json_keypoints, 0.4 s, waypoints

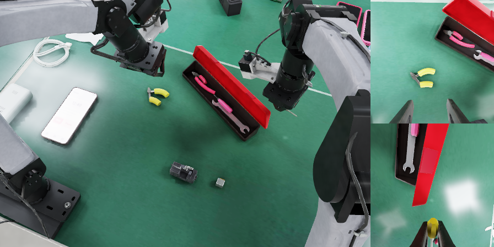R 379 -147 119, 8 -5 -100, 96 -25 9, 13. L 348 164 121, 32 -18 -93, -5 -98 17, 45. Camera -72 -96 696, 47 19 -86, 40 -92 2
{"right": {"points": [369.0, -140.7, 238.4, 362.9, -142.7, 117.5, 395.1, -150.9, 120.6]}, "left": {"points": [310.1, 185.3, 232.6, 346.7, 132.0, 126.4, 350.1, 196.5, 115.4]}}

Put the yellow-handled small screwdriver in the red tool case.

{"right": {"points": [299.4, -37.0, 235.6, 323.0, -50.4, 118.3, 339.9, -59.1, 124.4]}, "left": {"points": [277.3, 278.6, 261.6, 278.0, 231.5, 145.9, 323.9, 283.3, 145.8]}}
